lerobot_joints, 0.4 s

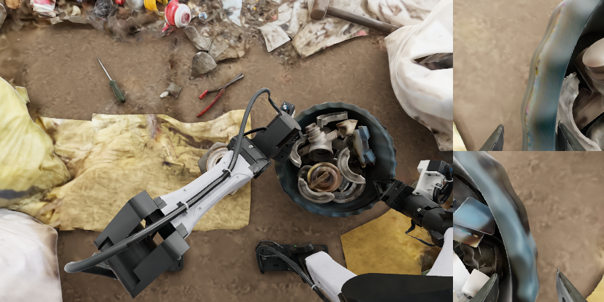R joints -67 86 57 -48 -30 -36, 196 -449 111, 55 0 -83, -38 -89 -25, 53. L joints -48 112 77 -17 3 -23, 330 -171 91, 38 -50 -77, -50 -82 29, 49. Camera 141 -2 710, 25 -2 -97, 0 -100 2
{"right_j1.pos": -66.9, "right_j2.pos": 85.7, "right_j3.pos": 57.3, "right_j4.pos": -47.7, "right_j5.pos": -30.2, "right_j6.pos": -35.6, "right_grip.pos": 58, "left_j1.pos": -48.3, "left_j2.pos": 111.5, "left_j3.pos": 76.7, "left_j4.pos": -16.5, "left_j5.pos": 3.3, "left_j6.pos": -23.4, "left_grip.pos": 54}

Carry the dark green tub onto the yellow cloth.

{"right_j1.pos": -65.6, "right_j2.pos": 85.9, "right_j3.pos": 56.8, "right_j4.pos": -46.8, "right_j5.pos": -29.5, "right_j6.pos": -33.8, "right_grip.pos": 59, "left_j1.pos": -48.2, "left_j2.pos": 112.5, "left_j3.pos": 79.2, "left_j4.pos": -16.6, "left_j5.pos": 2.6, "left_j6.pos": -23.1, "left_grip.pos": 55}
